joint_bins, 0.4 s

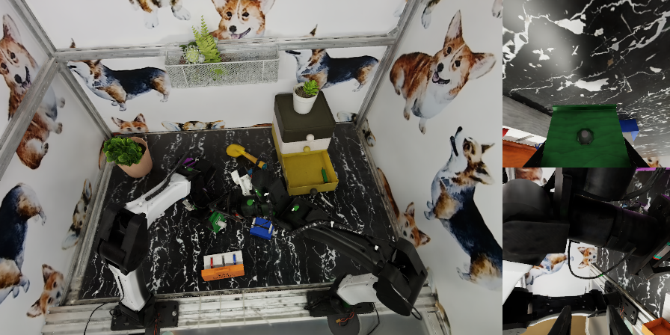R joints 45 78 59 -5 -30 69, 229 56 262, 19 92 -36, 8 -38 -92, 32. L joints -29 109 82 -64 22 -87, 273 83 79, -20 -31 -93, 85 -53 0, 58. Camera -110 -26 954, 56 -3 -83, -6 -100 -1

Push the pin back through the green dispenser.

128 129 128 128 127 129 88 129 132 117 137 129 129 122
